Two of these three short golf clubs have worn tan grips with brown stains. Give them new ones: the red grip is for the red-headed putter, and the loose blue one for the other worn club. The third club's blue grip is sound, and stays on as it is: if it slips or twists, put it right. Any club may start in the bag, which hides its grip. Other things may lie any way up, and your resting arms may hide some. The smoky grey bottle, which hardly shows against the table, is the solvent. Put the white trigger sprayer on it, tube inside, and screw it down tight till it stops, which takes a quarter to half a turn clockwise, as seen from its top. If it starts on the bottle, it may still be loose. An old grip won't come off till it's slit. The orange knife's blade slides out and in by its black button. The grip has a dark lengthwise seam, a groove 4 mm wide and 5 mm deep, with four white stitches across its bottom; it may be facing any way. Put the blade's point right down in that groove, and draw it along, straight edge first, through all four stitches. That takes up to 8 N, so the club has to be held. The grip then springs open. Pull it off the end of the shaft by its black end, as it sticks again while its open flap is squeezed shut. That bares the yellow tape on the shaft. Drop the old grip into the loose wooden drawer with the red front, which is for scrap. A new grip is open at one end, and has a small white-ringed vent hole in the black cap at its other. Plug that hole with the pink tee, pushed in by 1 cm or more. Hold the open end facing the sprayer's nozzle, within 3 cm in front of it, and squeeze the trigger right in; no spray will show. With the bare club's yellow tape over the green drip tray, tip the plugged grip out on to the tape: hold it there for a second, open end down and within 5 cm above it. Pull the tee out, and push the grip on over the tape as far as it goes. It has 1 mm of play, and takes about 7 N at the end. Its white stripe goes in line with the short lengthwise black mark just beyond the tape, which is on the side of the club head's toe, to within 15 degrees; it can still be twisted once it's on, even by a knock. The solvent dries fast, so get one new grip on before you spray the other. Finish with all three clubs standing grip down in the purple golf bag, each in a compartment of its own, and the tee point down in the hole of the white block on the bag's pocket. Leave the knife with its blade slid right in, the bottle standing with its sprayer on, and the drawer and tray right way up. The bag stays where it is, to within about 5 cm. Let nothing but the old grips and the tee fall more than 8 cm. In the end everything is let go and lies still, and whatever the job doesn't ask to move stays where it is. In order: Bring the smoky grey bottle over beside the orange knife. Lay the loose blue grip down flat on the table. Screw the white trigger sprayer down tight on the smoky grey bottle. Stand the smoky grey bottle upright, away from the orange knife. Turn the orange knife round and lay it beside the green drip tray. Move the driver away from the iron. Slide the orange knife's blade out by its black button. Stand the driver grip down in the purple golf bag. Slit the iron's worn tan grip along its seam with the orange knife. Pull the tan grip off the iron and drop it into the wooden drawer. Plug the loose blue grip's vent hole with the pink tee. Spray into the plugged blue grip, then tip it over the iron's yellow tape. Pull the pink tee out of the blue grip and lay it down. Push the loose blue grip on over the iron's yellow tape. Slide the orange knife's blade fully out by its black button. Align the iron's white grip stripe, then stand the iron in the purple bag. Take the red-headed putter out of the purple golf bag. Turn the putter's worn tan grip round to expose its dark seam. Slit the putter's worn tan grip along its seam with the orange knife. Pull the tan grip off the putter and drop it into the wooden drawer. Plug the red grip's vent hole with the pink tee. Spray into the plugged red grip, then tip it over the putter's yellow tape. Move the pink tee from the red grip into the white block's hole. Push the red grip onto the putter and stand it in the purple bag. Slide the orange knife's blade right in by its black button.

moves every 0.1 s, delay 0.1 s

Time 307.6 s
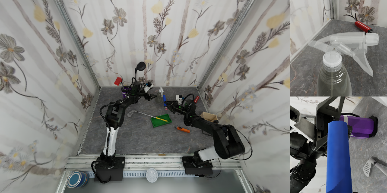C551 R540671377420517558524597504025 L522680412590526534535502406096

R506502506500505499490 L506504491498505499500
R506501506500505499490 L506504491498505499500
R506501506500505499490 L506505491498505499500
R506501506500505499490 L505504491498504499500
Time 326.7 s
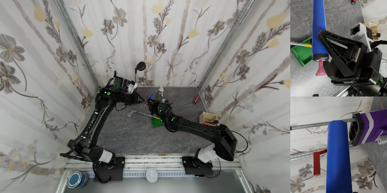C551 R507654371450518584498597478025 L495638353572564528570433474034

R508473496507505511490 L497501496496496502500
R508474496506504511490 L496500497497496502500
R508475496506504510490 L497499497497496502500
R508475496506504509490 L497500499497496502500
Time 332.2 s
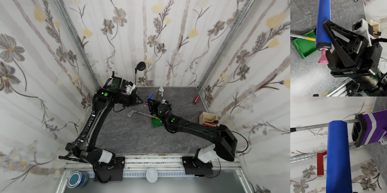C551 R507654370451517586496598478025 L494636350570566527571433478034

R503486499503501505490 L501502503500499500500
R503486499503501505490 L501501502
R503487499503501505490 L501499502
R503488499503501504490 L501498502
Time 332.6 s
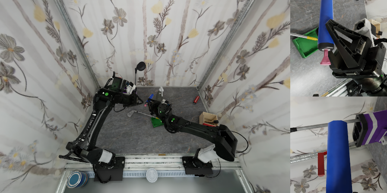C551 R507653370451516586496598479025 L494638350570566527572433479034

R503489499503501504490 L501497501
R504487499503501505490 L501498502
R505485498503502505490 L501498502
R506484498504502506490 L501499502
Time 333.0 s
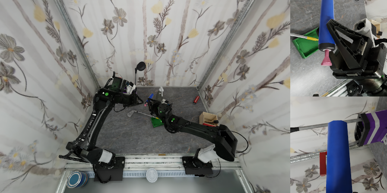C551 R507653370451515586495598480025 L494637350570566527571433479034

R506482498504502506490 L501499503500499501500
R507481498504502507490 L501500503
R508481497504502507490 L501500503
R508482497504502506490 L501497501
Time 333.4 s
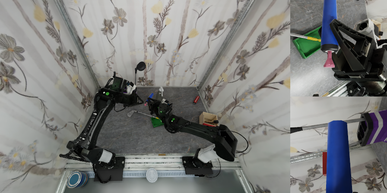C551 R507651370451513586493598481025 L494639351570567526572433480034

R507483497503502506490 L500495500
R507486497503502505490 L500495500
R507488497503502505490 L500495500
R507488497503502505490 L500495500
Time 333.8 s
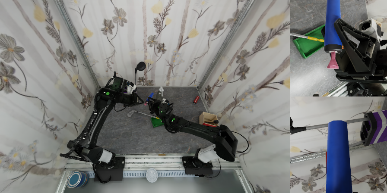C551 R507650370451511586491598482025 L494639351570567526572433480034

R507489497502502504490 L500495500
R506490497502502504490 L500495500
R506490497502501504490 L500496501
R506490497502501504490 L499499500
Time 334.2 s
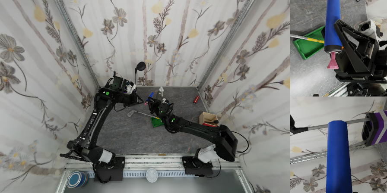C551 R508650371451511587491598483025 L494637351569567528572434479034

R506490496502501504490
R506490496502501504490
R506490496502501504490
R506490496502501504490
R506490497502501504490
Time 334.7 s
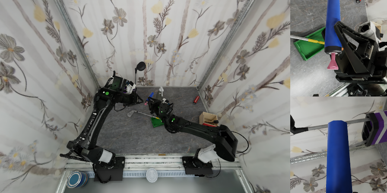C551 R508649370451510587490598483025 L494637352569567528572434479034

R505491497501501503490
R503493498
R502497499
R501498499
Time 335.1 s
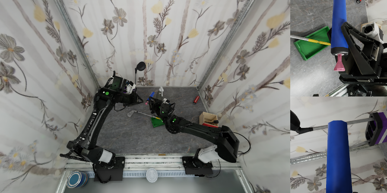C551 R509648370452509587488598484025 L494637352569567528572434480034

R501498499
R501498499
R501498499
R501498499
R501498499
R501498499
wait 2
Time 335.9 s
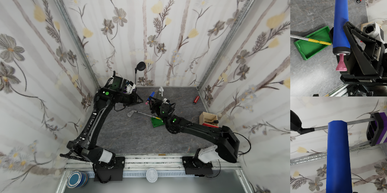C551 R509647370452508587487598484025 L494637352569567528572434480034

hold
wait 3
L510506504
L517511508
L521513511500500500500
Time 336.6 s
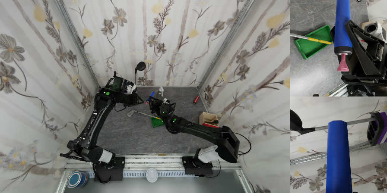C551 R509647370452508587487598484025 L496640351569568526573434480034

L519510515
L516509517
L514510517
L512509516
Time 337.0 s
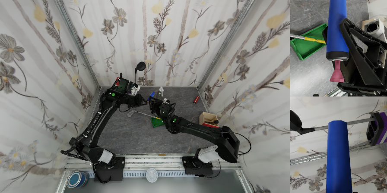C551 R509647370452508587488598484025 L501643352569568526573434480034

L510508514
L509507513
L509508512
L510508512
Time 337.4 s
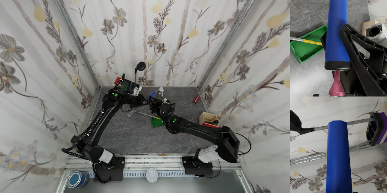C551 R509647370452508587488598484025 L503644353569568526573434480034

L510508512
L508506511
L505504510
L504503509
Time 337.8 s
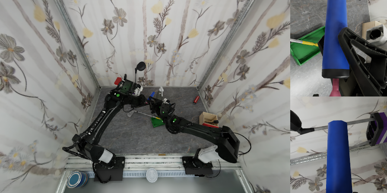C551 R509647370452508587488598484025 L504646354569568526573434480034

L503503509
L503503508
L503503508
L503503508
L503503508
L503503508
L503503507
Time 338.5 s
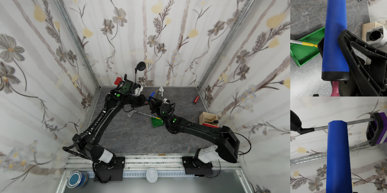C551 R509647370452508587488598484025 L505646355568568527573434480034

L502501505
L501499503
L501499502
L501499502
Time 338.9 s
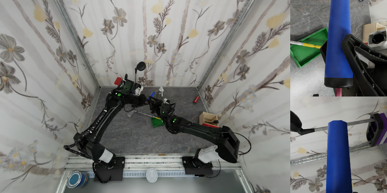C551 R509647370453508588488598484025 L505647356568568527573434481034

L501499502
L501499502
L501499502
L501499502
L501499502
L501499502
L501499502
L501499501
L501499501500500499466
L501499501500500499466
L500500500499500500486
L500500500499500500486
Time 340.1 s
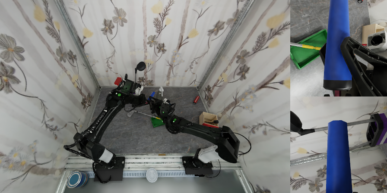C551 R509647370453508588488598484025 L505647356569567527573434480015

L500500500499500500486
hold
L499499498
L499499498
L499499498
L499499498
L499499498
L499499498
L499499498
L499499498
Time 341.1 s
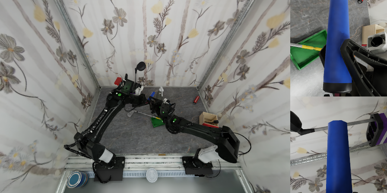C551 R509647370452508588488598484025 L505647357569567527573434480015

L499499498
L499499498
hold
hold
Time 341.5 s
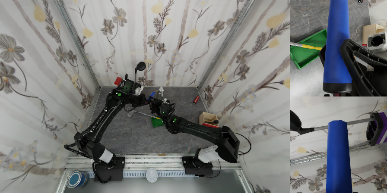C551 R509647370452508587488598484025 L505647357568568527573434481015

L498498492
L495497487
L492496481
L489495476
L487494473
L488494474
